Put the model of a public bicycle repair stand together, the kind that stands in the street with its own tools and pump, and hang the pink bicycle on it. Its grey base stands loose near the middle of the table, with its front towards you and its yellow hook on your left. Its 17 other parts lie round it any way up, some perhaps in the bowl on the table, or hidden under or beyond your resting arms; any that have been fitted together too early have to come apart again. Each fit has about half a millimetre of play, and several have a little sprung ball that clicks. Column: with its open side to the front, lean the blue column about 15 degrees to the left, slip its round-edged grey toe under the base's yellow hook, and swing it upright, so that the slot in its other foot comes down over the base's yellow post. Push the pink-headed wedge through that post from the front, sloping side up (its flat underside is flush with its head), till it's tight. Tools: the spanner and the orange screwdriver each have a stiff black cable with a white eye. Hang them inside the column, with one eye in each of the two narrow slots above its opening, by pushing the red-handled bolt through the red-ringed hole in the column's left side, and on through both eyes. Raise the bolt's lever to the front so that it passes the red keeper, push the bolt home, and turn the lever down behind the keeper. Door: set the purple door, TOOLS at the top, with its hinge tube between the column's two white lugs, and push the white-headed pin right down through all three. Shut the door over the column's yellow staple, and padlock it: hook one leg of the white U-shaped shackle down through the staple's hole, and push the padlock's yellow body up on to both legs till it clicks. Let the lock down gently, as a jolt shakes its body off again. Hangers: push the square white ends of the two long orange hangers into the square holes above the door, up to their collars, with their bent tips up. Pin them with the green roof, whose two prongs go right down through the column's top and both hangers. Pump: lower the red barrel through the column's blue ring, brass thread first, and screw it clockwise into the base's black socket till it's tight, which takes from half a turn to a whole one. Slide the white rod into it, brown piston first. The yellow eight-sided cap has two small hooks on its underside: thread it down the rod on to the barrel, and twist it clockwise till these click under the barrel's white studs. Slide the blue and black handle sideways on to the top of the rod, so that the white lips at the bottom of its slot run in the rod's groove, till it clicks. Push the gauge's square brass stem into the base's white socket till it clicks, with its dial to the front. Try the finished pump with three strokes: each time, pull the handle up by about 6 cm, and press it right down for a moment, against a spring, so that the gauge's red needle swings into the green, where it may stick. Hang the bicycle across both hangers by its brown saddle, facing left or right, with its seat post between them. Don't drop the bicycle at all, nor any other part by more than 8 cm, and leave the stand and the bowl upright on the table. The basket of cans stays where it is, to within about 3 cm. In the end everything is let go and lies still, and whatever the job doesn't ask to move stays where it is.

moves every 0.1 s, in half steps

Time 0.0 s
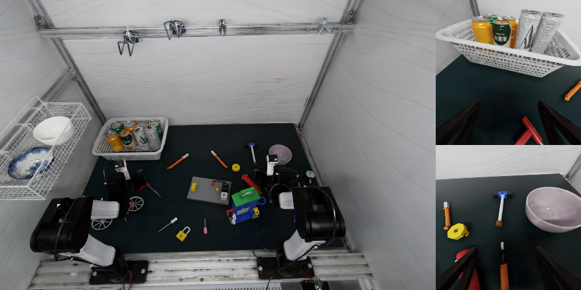C550 R555706387491551586600505507089 L397701380481538590597492524089

R501506492494500501500 L501506492494500499500
R502510486490498499500 L500514486488500500500
R503498481488498500500 L501502480486500500500
R505480481492498499500 L501484478490500499500
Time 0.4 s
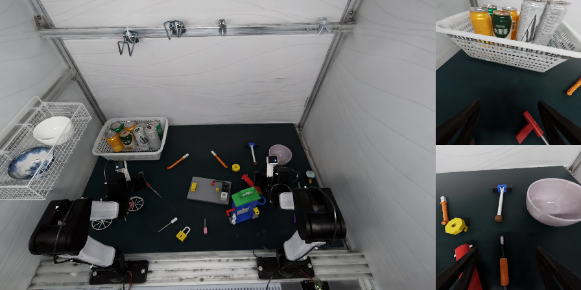C550 R555708384491555583600506507089 L397703377481544588597493524089

R507458481494498501500 L501464476492500499500
R509448481494498501500 L498456474492500499500
R510452472488498500500 L503460465484500500500
R509460462482498498500 L509464460478502499500
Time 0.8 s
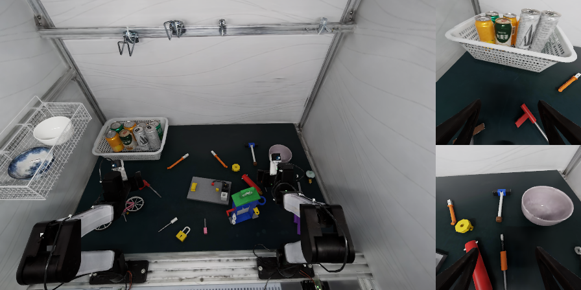C550 R557700381492557582600506506089 L398695373481546587597494524089

R511464448471496498500 L515468447469502498500
R514464438465496497500 L518470437464504499500
R518454427459498498500 L528466425455506498500
R519450417455498496500 L533462417451508497500
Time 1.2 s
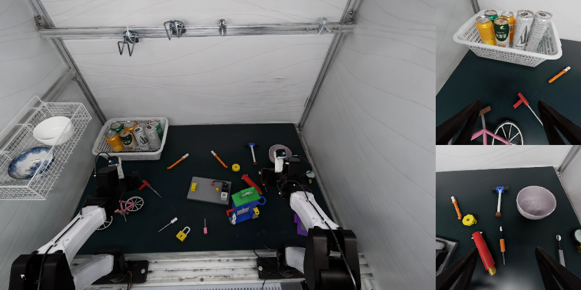C550 R560690375494566575600504505089 L401686366484556581597496522089

R521452404447498495500 L542464405443508498500
R522456394440498492500 L546470395437510497500
R522456394438498492500 L554470394433512497500
R524452394438498492500 L554466396431512497500
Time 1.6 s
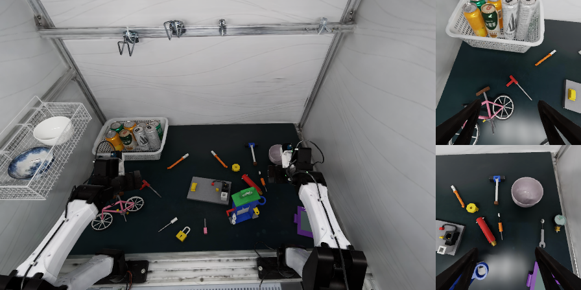C550 R563679366496579562600502504089 L408676358490571570599499515089

R526454412446500491500 L555466414439512498500
R524458428453500492500 L549470429447512499500
R519474445463500493500 L535480445460508499500
R515478460473500496500 L527482460472506500500
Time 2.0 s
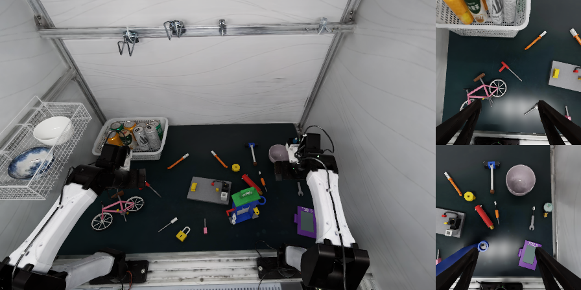C550 R567669358500589545600498503089 L418668350496586552600501506089

R510490468481500497500 L514490470482502498500
R507498477488500498500 L507498477488500500500
R504500483492500499500 L502500482492500499500
R504500487 L502498488494500499500
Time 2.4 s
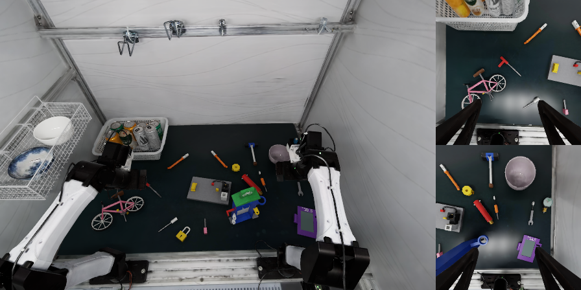C550 R568668356501592540600498503089 L419668348496588547600501505089

R505498491 L505496491
R505498493 L505496493
R503496495 L503496495
R502496498 L501498496
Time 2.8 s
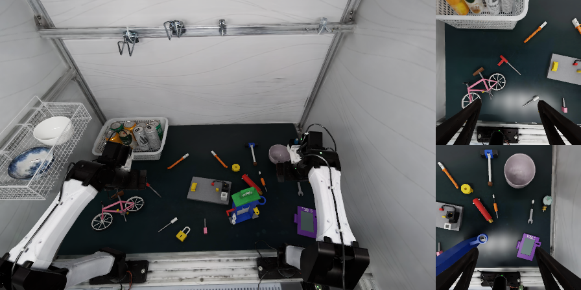C550 R568668355501592539600498503089 L419667347497589546600501505089

hold
hold
hold
hold
hold
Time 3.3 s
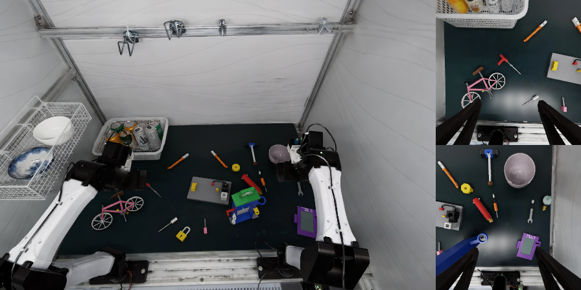C550 R569668355501592539600498503089 L419667347497589545600501505089

R488496487500500502485 L516498498502508500471
R478492475498500502485 L529498494502518500471
R461474453505498503492 L560500482504534497486
R447454437510498503500 L581500473508546497500
